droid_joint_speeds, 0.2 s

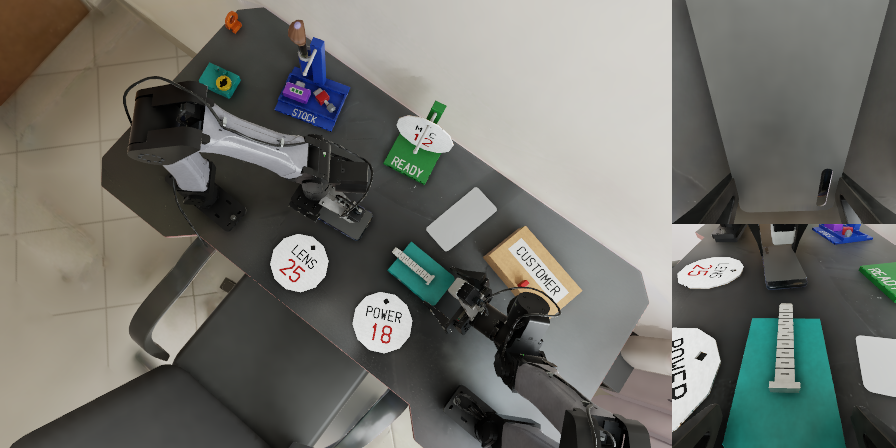R joints 31 90 14 32 -49 -37, 167 -147 40, 3 90 -44, 100 -2 2, 92. L joints -54 95 52 -48 1 28, 154 193 21, -2 1 -100, -99 -14 1, 69. Camera -6 7 952, 15 12 -98, 63 -78 0

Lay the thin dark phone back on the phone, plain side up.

[0.00, 0.00, 0.00, 0.00, 0.00, 0.00, 0.00, -0.01, 0.00, -0.02, 0.01, 0.00, 0.04, 0.43]
